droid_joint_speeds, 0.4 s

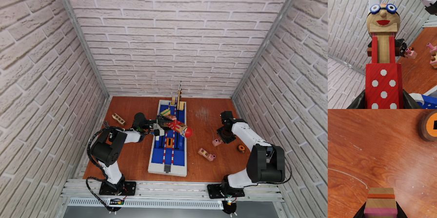R joints -5 87 59 -52 13 62, 288 -346 87, 14 -21 -97, -90 -44 -4, 31. L joints -23 101 44 68 69 47, 295 8 233, -5 -100 7, -55 -3 -83, 46. Camera -118 50 890, 63 1 -78, 2 -100 1

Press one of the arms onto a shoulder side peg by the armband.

[0.75, -0.22, 0.52, -0.56, 0.14, 0.10, 1.00, 0.08, 0.11, 0.06, 0.09, 0.06, 1.04, 1.00]
